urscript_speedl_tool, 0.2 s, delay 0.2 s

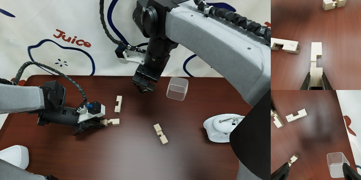R 26 408 294, -16 99 6, 42 1 91, 93. L -142 535 196, 76 65 5, 7 0 -100, 19. Camera 552, -3 85 53, 100 4 0

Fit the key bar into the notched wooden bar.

speedl(in_tool([0.047, -0.040, 0.052, 0.03, 0.00, -0.21]), a=5) # right
rq_move(0) # right
speedl(in_tool([0.062, -0.010, -0.123, 0.27, 0.12, -0.32]), a=5) # left
rq_move(255) # left
